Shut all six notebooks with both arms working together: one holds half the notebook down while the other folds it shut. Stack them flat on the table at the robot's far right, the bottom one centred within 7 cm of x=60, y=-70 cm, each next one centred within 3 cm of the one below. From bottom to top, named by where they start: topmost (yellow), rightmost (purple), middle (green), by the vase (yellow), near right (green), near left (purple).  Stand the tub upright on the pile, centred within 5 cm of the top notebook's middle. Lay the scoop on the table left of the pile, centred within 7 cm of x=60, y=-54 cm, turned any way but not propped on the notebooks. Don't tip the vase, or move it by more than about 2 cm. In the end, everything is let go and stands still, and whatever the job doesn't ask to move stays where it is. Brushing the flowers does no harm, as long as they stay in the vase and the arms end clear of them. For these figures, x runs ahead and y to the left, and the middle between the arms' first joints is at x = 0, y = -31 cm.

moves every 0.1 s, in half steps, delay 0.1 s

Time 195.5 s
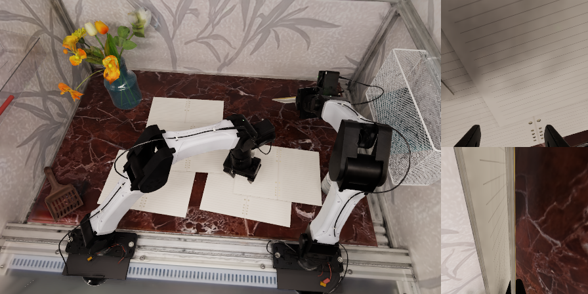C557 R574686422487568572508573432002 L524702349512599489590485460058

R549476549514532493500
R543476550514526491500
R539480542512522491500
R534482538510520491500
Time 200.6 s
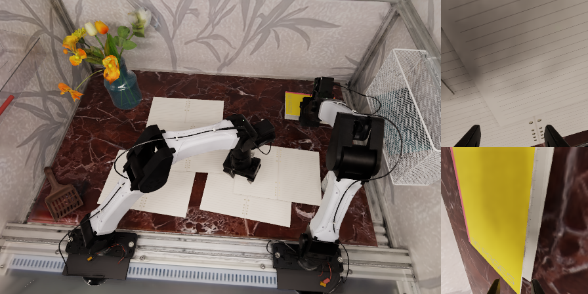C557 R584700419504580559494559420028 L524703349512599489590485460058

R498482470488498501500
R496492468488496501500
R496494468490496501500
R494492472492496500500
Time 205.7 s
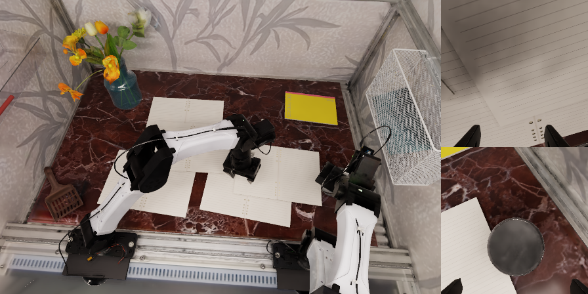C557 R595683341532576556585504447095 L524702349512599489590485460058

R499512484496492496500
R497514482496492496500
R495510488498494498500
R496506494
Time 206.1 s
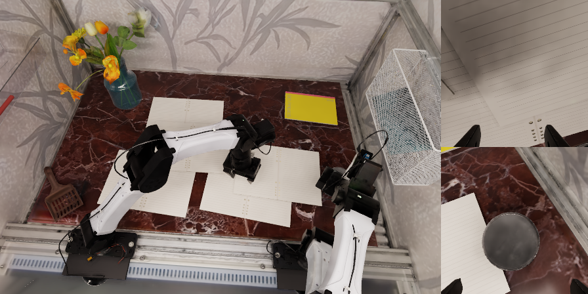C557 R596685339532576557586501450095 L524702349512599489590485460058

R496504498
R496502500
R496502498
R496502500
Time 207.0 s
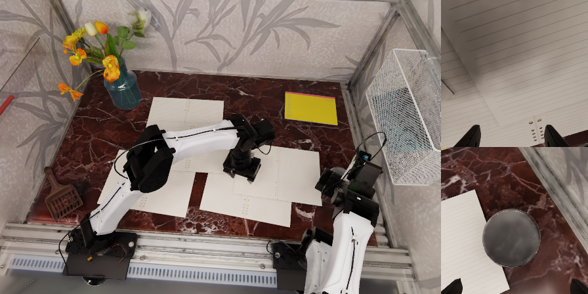C557 R595685338531576557587501451095 L524702349512599489590485460058

R505544524
R508542532
R516532537508502496500
R523526543510502495500
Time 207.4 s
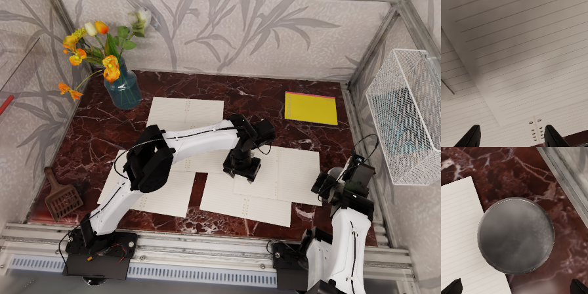C557 R594694339528579554588501453095 L524702349512599489590485460058

R527520543510504493500
R526514541512504493500
R524508537512504493500
R520498529512504493500
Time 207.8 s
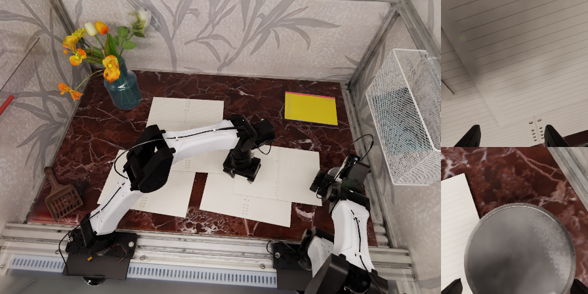C557 R596701343527580553588501453095 L524702349512599489590485460058

R518496527512502493500
R517498523510504493500
R515504519506504496500
R515506519506504496500
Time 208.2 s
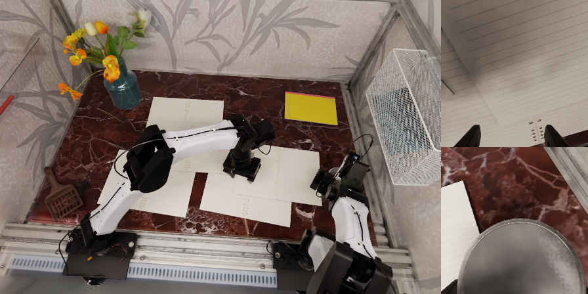C557 R597702346528579555588501453095 L524702349512599489590485460058

R515504519506504496500
R515504517506502496500
R513498513506502496500
R511496511506504496500
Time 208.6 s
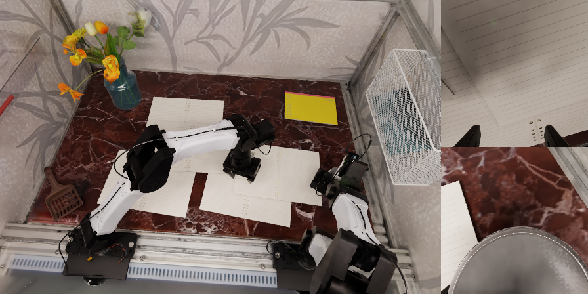C557 R598704348528579554588501453095 L524702349512599489590485460058

R508494508506504496495
R508496506504502498495
R508496504504502498490
R506496504504502498492
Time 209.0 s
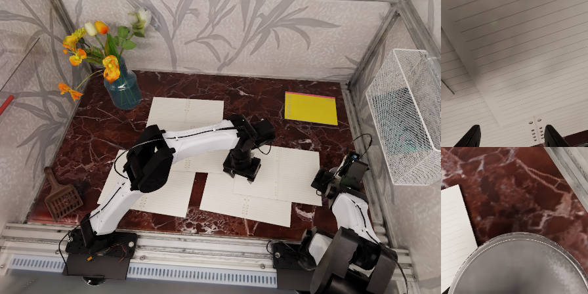C557 R599704348529578555588501452089 L524702349512599489590485460058

R504496504502502498495
R502498502
hold
hold
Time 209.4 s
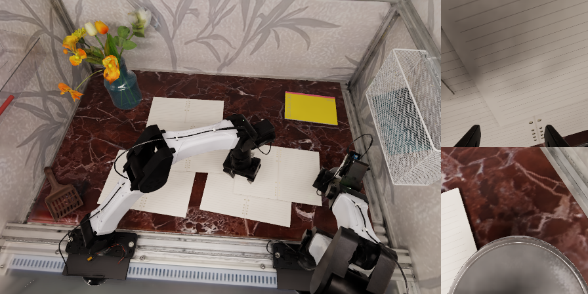C557 R599704349530577556588501452083 L524702349512599489590485460058

R502500500500502500495
R502500500500502500495
R502500500500502500492
R502498500500500500494
hold
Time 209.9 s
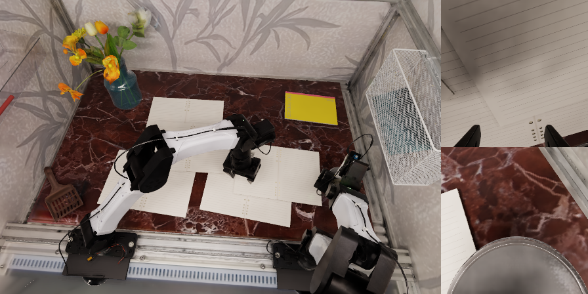C557 R599704349530577556587501451075 L524702349512599489590485460058

hold
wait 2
R498500502500498500495
R498500502500500500495
R500500502500500500495
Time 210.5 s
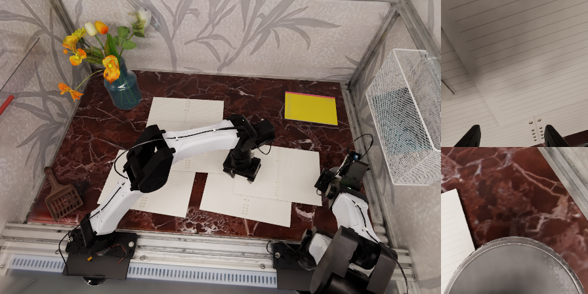C557 R599704349530577556587501451073 L524702349512599489590485460058

R500500500500500500505
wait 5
R503480512
R507460524500504500500
R513458549500506500500
R518460571504510498500
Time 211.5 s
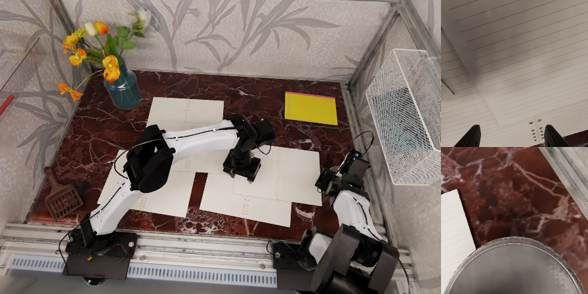C557 R600702350530579554587501451073 L524702349512599489590485460058

R523474581504512498500
R529476582508516496500
R533472588512516493500
R533468586516516493500
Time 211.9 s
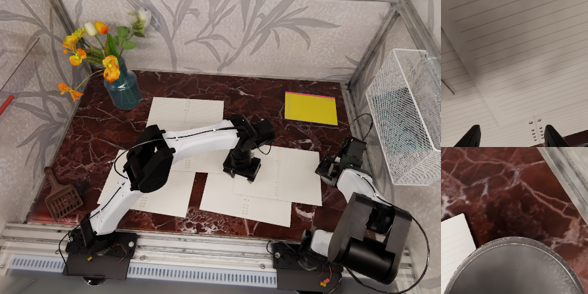C557 R601702360530581550586500449073 L524702349512599489590485460058

R528468574514514493500
R523478559514512493500
R519486549512510493500
R516492541512508495500
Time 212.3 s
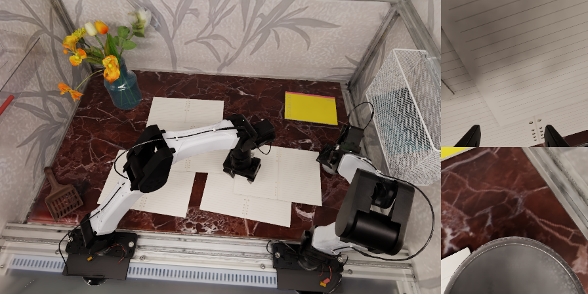C557 R604702369533580550583500445073 L524702349512599489590485460058

R516492539510508495500
R516484539512506493500
R512490529510506495500
R507496522510504495500
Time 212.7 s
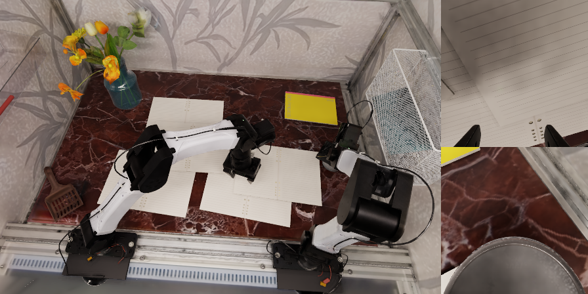C557 R606703373534580550582500443073 L524702349512599489590485460058

R507498516508504496500
R505502512506504496500
R502502508504502498500
R502504504
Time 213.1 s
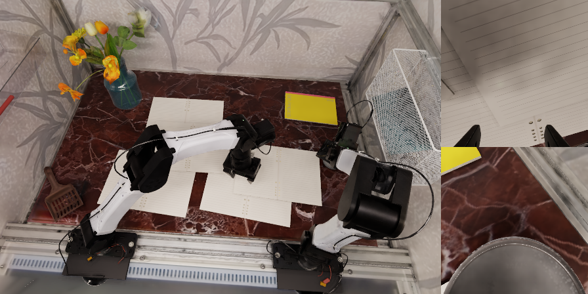C557 R606704375535578551582501442073 L524702349512599489590485460058

R500504502
hold
hold
hold
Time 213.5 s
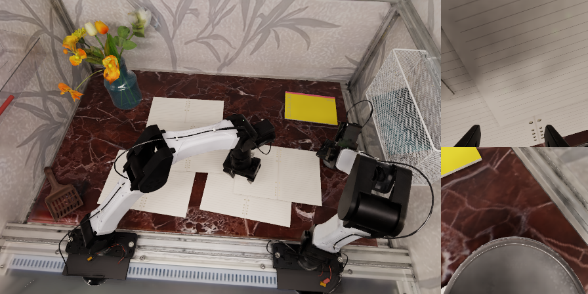C557 R606704375536578552582501442073 L524702349512599489590485460058

hold
hold
hold
hold
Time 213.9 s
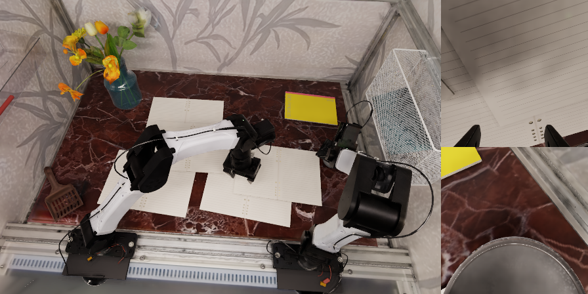C557 R607704375536577552582501442073 L524702349512599489590485460058

hold
hold
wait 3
R500500498498500500514
R500498498498500500512
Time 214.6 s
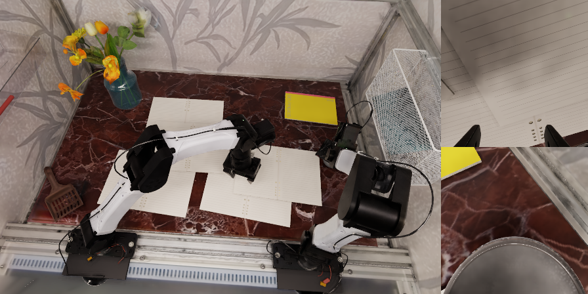C557 R607704375537577552581501442075 L524702349512599489590485460058

R500498498500500500519
R500498498500500500511
R500498498500500500506
R500494500
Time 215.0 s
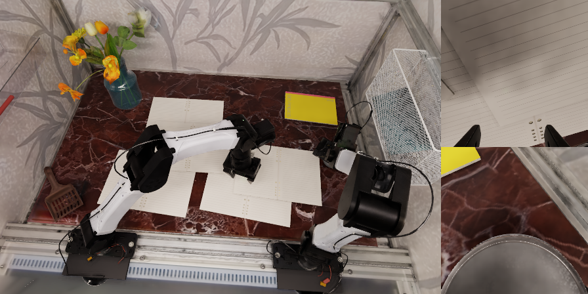C557 R606704375536577552581501442095 L524702349512599489590485460058

R500494502
R500494502
R491476488
R483458477
R474444463
R471442454
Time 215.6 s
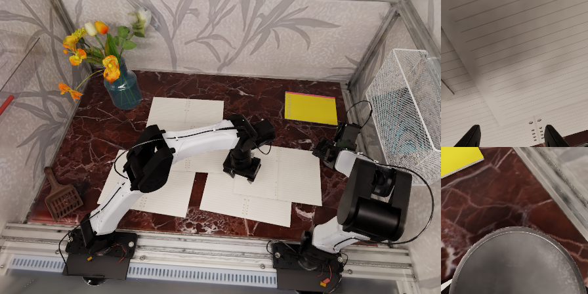C557 R605701374536577553582501442095 L524702349512599489590485460058

R467460442
R464474434492502500500
R464498434482494507495
R468512438473484514495
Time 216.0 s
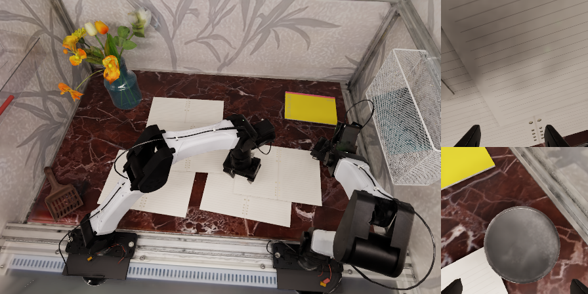C557 R599692368536575555582502443094 L524702349512599489590485460058

R468526440467474518492
R463526444465466520494
R461516450469462522491
R459506456471460522494
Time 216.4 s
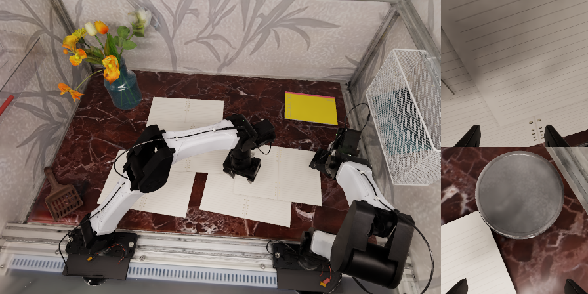C557 R595697358525586545587500451084 L524702349512599489590485460058

R457504458473460524492
R455506457471458524494
R455510455471458524491
R457512456471462524494
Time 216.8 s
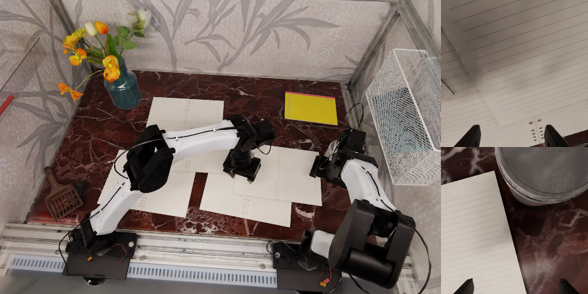C557 R590699352510593536594503465073 L524702349512599489590485460058

R466506464477468521500
R472508474483474517495
R479508481489480515495
R481508485493484512500
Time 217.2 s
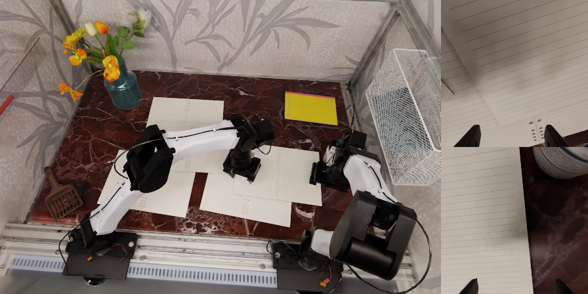C557 R586702347498597525597508477066 L524702349512599489590485460058

R485508487493486510500
R485510487493488510500
R485514485493488510500
R485514485493490510500
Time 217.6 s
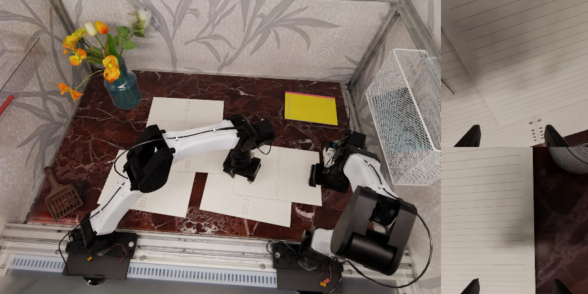C557 R585703346495597522598509482065 L524702349512599489590485460058

R485510485495492510500
R487508487494494508500
R489506487494494508500
R489506489496496508500
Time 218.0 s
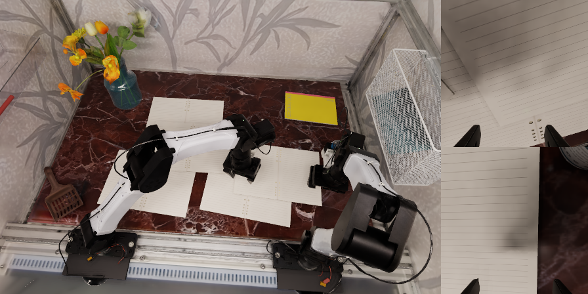C557 R584704346493598521598510484065 L524702349512599489590485460058

R489504489496496508500
R489504489496496508500
R491502490496498506500
R492502492496498504500
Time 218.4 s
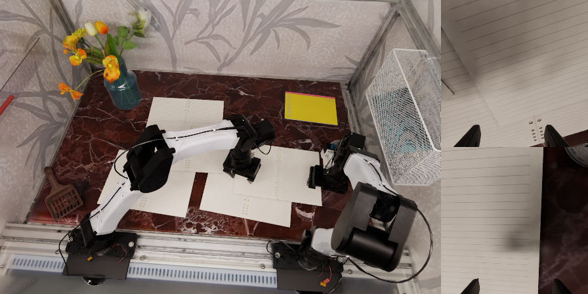C557 R584704345491598520598512485065 L524702349512599489590485460058

R496502494
R498502496
hold
hold
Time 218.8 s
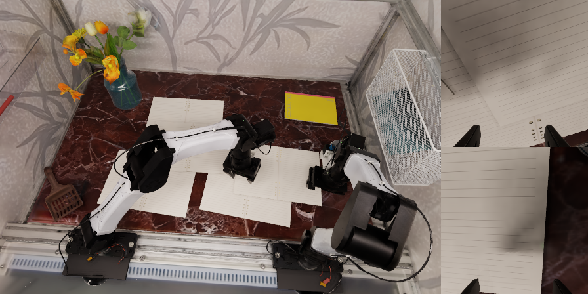C557 R583705344490598519598513486065 L524702349512599489590485460058

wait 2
R502506502 L496508502
R504512502500498500500 L492516504
R504518504 L486522507500498500500
R507518510502496498500 L486522509
R507520512506496498500 L493520512
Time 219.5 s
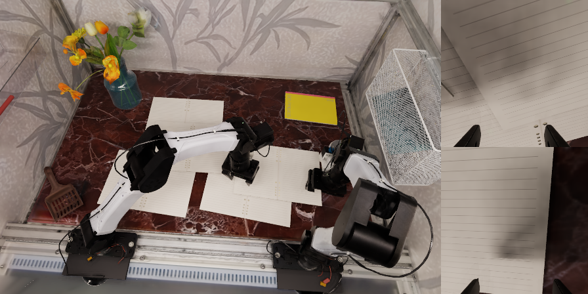C557 R583707343488598516598514486065 L522706348510599488591486460058

R507524514506498498500 L501518514
R505526510506498498500 L505518510
R505524512506498498500 L504520506
R505520514508500498500 L502524504
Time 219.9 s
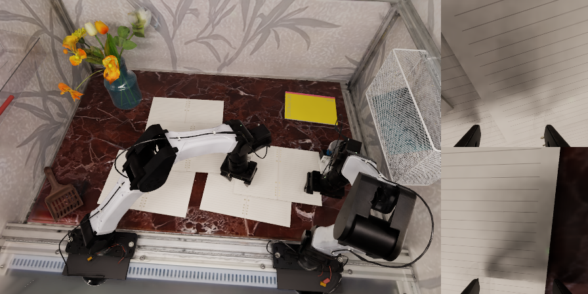C557 R583711343488598516598514487065 L522709349511599489591485461058

R505516514508500498500 L502526502
R505512512506500498500 L502520502
R503512512506500498500 L502516502
R503512512 L500514502
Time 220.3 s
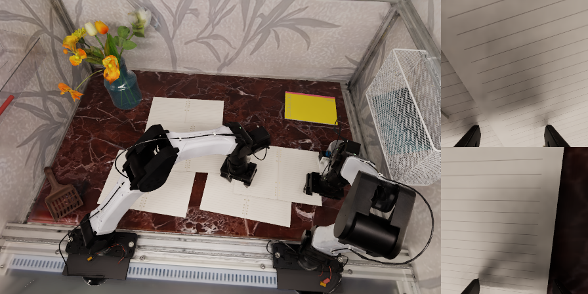C557 R583712343488598516598514488064 L522711349512599489591485461058

R505512512 L500514502
R499512514 L512514503502500502500
R493510516506500498500 L520514505502500504500
R491510517506500498500 L528514504502500506500
R489508517506500498500 L524516505502498508500
R485508517506500500500 L514520495500500508500
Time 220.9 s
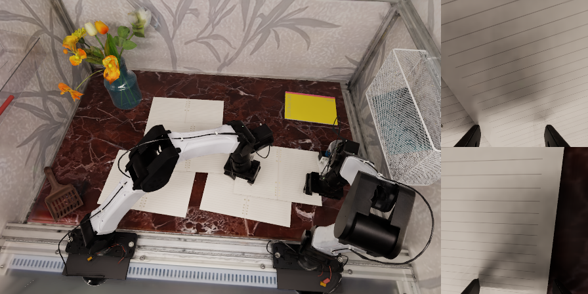C557 R583713343490598515598512487064 L526710351515599492590483460058

R479508519508500502500 L506520492498500506500
R477510517508500504500 L504518494
R477512515508500506500 L508518496498498502500
R477516513506500506500 L512518495
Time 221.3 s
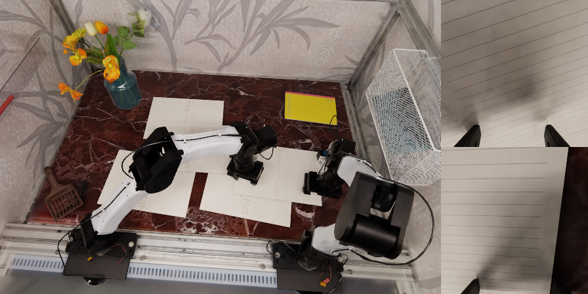C557 R582713343492599515599510487064 L528710350514599492590484460058

R477516513506498508500 L510518495
R477516513506498508500 L506518496
R477514513507498510500 L502520496
R477514513507498510500 L502520494
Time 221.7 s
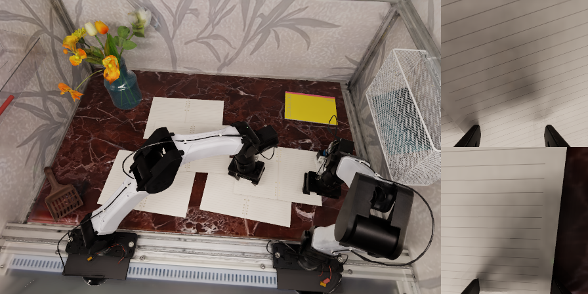C557 R582713343494599515599508486064 L529710350515599492590483460058

R477514513507498510500 L500520494
R477514513507496510500 L500520496
R477514513507496510500 L500518496
R477514513507496510500 L500516496
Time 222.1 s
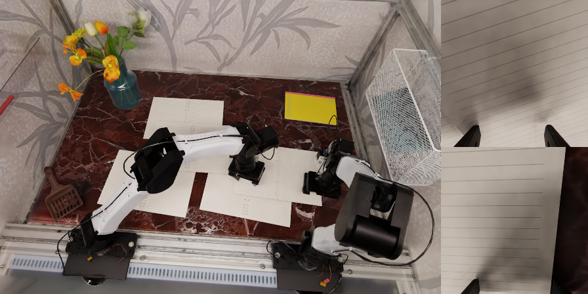C557 R582713344494599515599508486064 L529710350514599492590484460058

R477514513507496510500 L500514496
R477514513507496510500 L498514496
R477514513507496510500 L498514496
R477514513507496510500 L498514496
